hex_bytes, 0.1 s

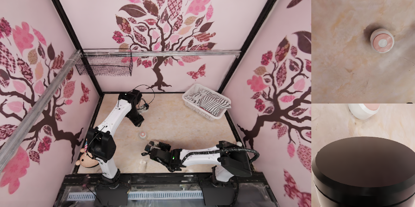R 25 817 302, -26 69 68, 35 -59 73, 48. L -128 714 430, 4 100 4, 69 0 -72, 70. Camera 897, 0 77 63, 100 0 0

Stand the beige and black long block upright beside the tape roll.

80386384F721884930F3D800800800800800800424
